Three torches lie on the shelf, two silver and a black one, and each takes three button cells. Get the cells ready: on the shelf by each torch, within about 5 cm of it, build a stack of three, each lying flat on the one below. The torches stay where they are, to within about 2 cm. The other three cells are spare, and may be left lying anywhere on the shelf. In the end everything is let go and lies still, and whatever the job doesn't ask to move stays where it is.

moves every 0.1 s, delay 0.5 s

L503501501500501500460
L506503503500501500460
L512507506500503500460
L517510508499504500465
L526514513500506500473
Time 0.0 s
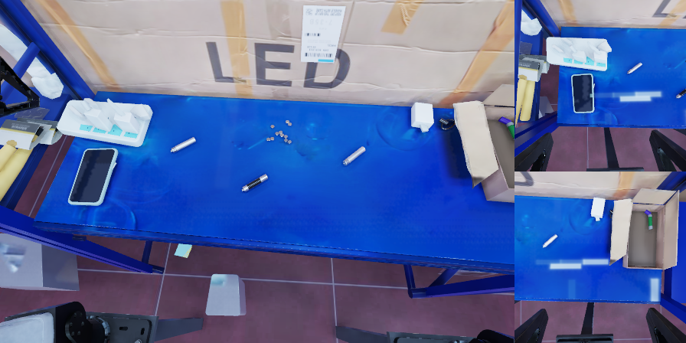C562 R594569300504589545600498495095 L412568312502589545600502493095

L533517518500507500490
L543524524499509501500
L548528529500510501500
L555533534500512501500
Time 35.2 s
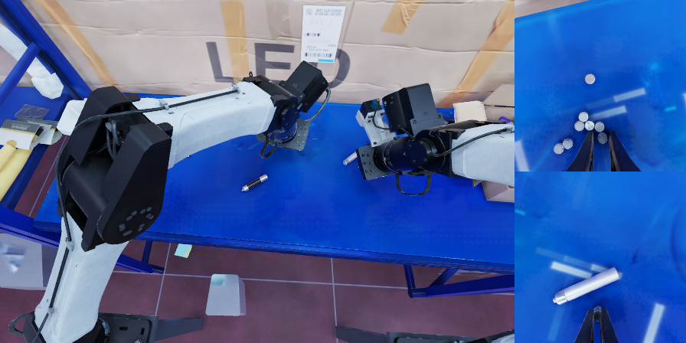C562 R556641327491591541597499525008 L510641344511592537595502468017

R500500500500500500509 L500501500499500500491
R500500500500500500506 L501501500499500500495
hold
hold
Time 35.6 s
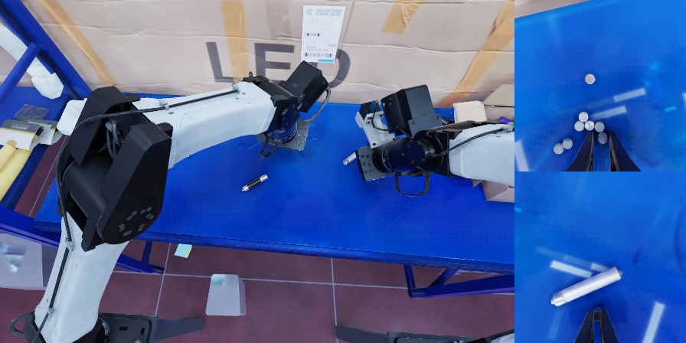C562 R556641327491591541597499525008 L510641344511592537595502468017

hold
R500491502502500500500 L501486501502500498500
R499482504505500501500 L502472503505500496500
R498470507509500502500 L503454504507500494500
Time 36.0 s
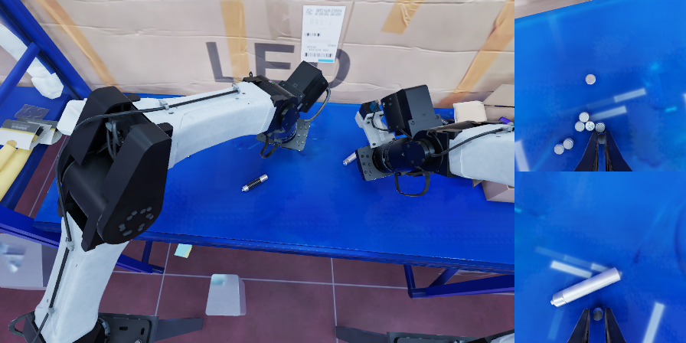C562 R556641327491591541597499525016 L510641345511592537595502468008

R498458509512500503500 L505437506510501491500
R486456514510494502500 L490433503509500492500
R474462517506488501500 L474436499507500494500
R457471521501480500500 L453449495504499496500
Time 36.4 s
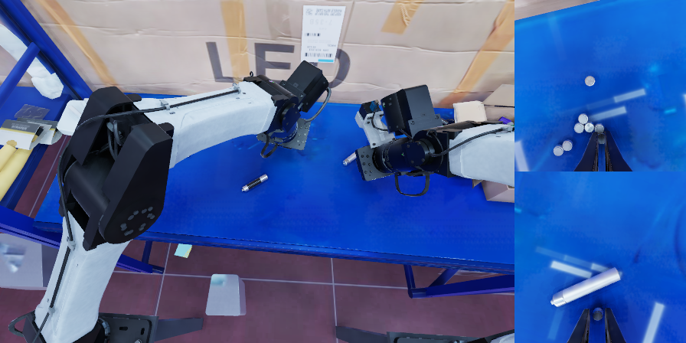C562 R556641327491591541597499525016 L510641345511592537595502468008

R445479523498475499500 L438461494502499498500
R437490522495471497500 L425469494501499499500
R434496519494468496500 L423470494502500499500
R434499517494467496500 L425472493503501498500
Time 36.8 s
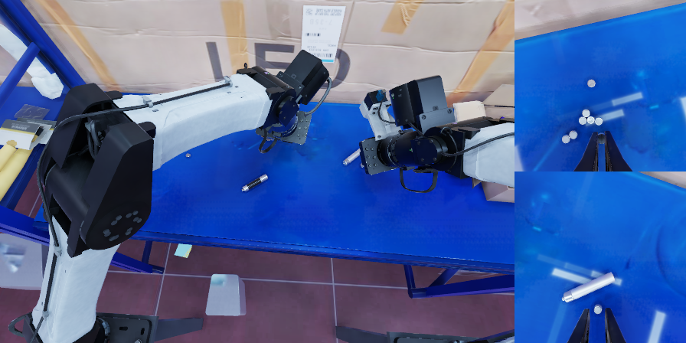C562 R555633329488587548596498527016 L510633344514590540595500468008

R437501516494468496500 L426474492504502498500
R449510510494471496500 L430482492504503498500
R459518505494474497500 L433490492504503499500
R477524496494478497500 L451504496504504499500
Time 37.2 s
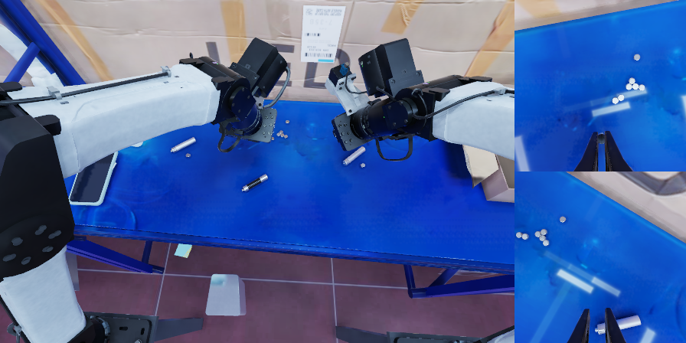C562 R537627340478587545588497548016 L489627340510592537596500472008

R488524493495482498500 L466515498505505499500
R494515493496486499500 L486517503506505498500
R495506496498490500500 L497514506507505498500
R495499498499493500500 L502505511508504497500
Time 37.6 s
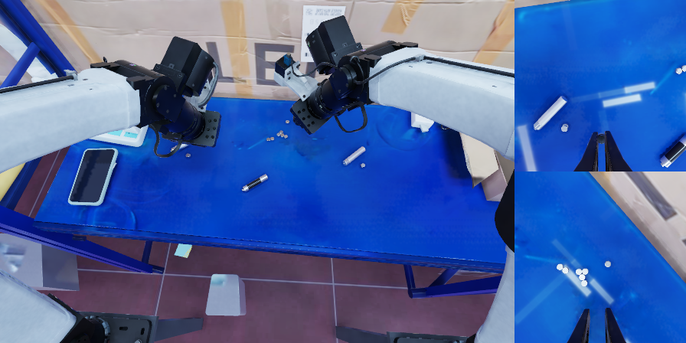C562 R516629350468589533568497574016 L460626335507594534597501477008

R496496499500495501500 L502502511507503498500
R497495499500497501500 L500498508505502498500
R497496499 L500495507505502498500
R497496499 L499494505504502498500
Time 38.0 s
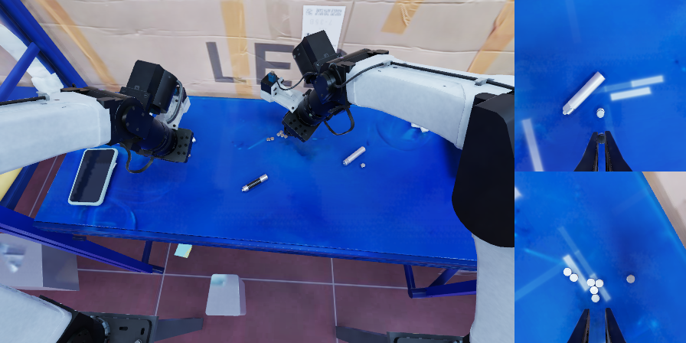C562 R514637348467591525558499582016 L451634332506595532597502476008

R497496499 L499494504504502499500
R498496499 L498495503503501499500
R498497500 L498495503503501499500
R499498500 L498495503503501499500
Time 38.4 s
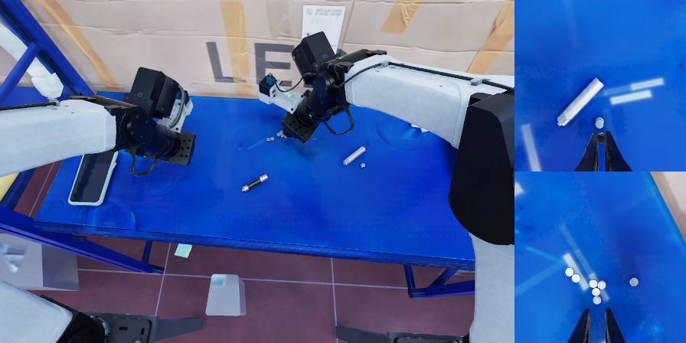C562 R513638348466591524555499583016 L451636334507594534597502475008

L499494503
L500493503
L501493502
L501493502
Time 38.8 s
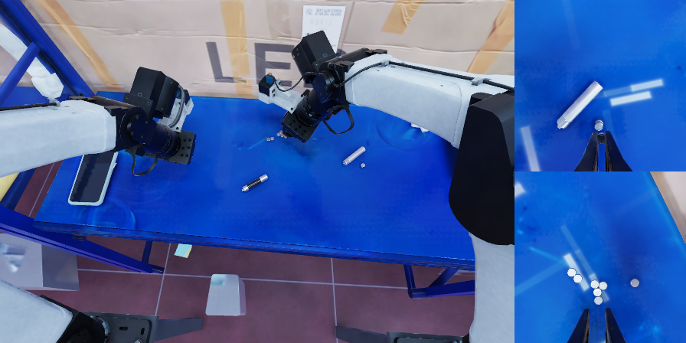C562 R513637348465591523554499584016 L451636334508593535597501474008

L500495501
L500498500
hold
hold
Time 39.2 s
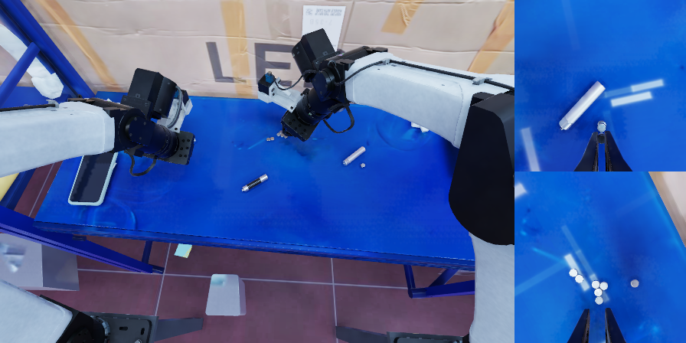C562 R513636348465591523554499584016 L451636334508593536596502473008

hold
R500506501 L500504500
R499510501 L500507500
R499513501 L500509501
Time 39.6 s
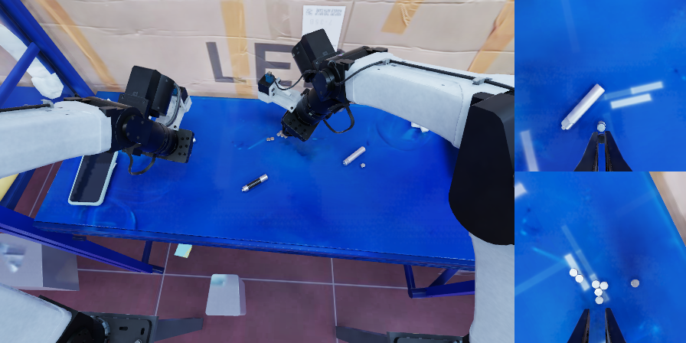C562 R513636348465591523554499584016 L451635335509592538596501473008

R499513502 L500510501
R499512502 L500511502
R499512501 L500513501
R500514500 L500514500
R500514499 L500515499
R501512498 L500515499497500501500
R501509498 L500514499497500501500
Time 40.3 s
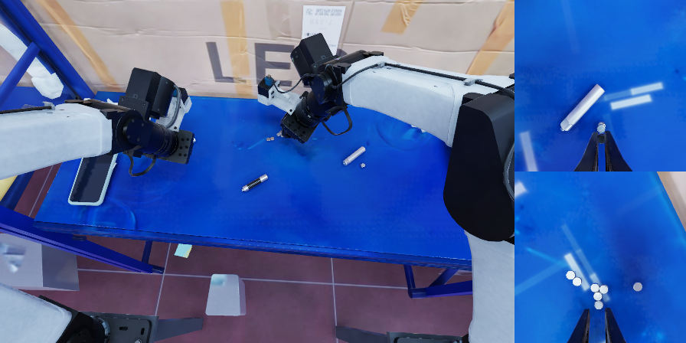C562 R512639348465591523554500584016 L451635335510592539596501473008

R501506498 L499512499497500501500
R500505498 L500511499497500501500
R501506498 L499511498497500501500
R501506498 L499511498497500501500
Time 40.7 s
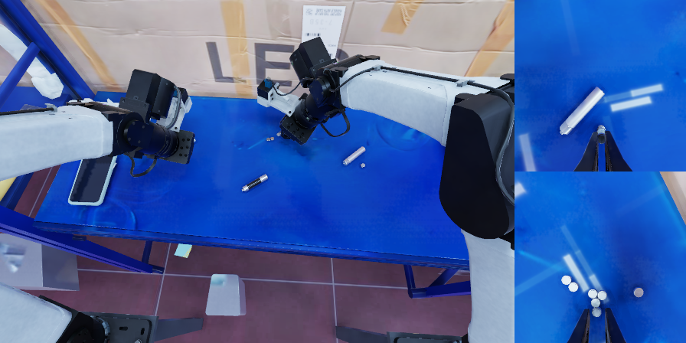C562 R512641349465591523554499584016 L451636335510591540596501473008

R501505498 L500509499
R500502499 L500505500
R500502499
R501502498
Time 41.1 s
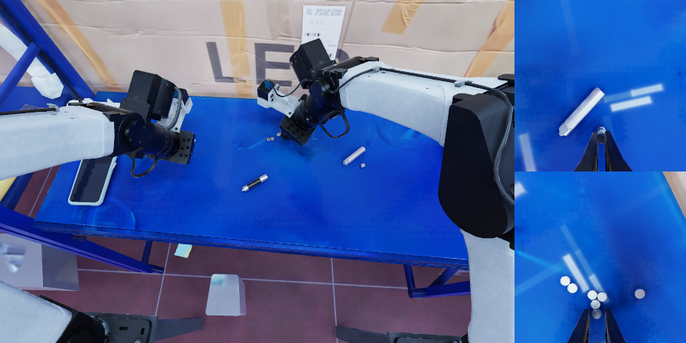C562 R512642349465591523554499584016 L451637335510592539596501473008

R501502498
R501502498 L500499501
R501502498 L500498501
R501502498 L501499501
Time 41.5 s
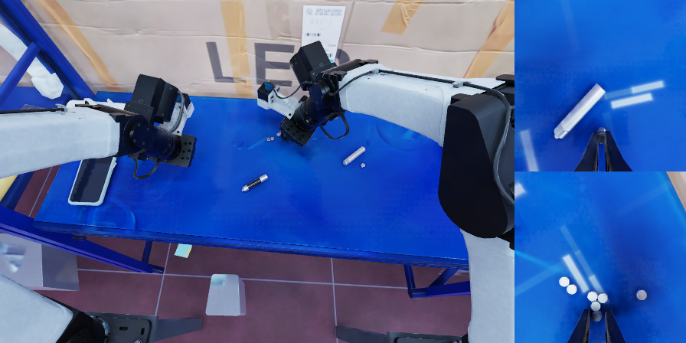C562 R512642349465591523554499584016 L451640335509593537596501473008

R502502498 L500499501
R501502498
R501502498
R501502498
R501502498499500499491 L500499501500500500511
R502502498499500499491 L500499501500500500511
R502501498 L500499501500500500507
R502501499
R502502499
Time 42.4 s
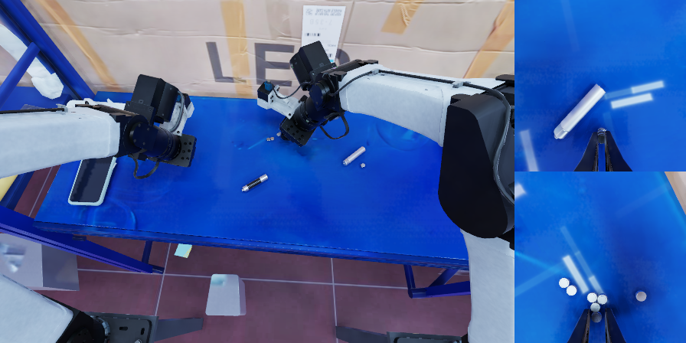C562 R512642349464590524554499584016 L451640335509593537596501473008

R502501499
R499488503503500502500 L501491502503500499500
R496474507507500505500 L502482503505500498500
R495458509510500506500 L502470506508500497500
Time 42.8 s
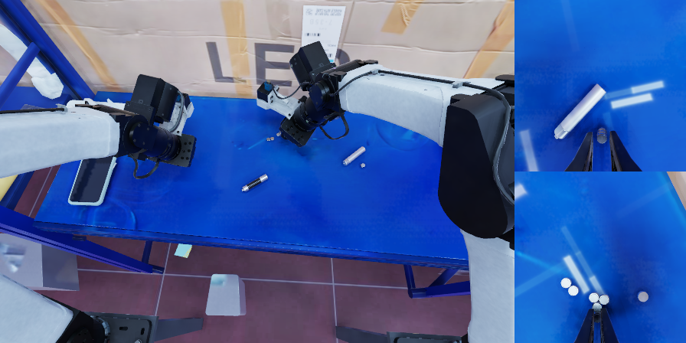C562 R512643349464590523553500585008 L451640335509592537596501473018

R494441511513501507500 L503458508512500496500
R507436506512506507500 L517459511510504497500
R520434499510512506500 L530466513506507498500
R539442489506519505500 L548477517503512499500
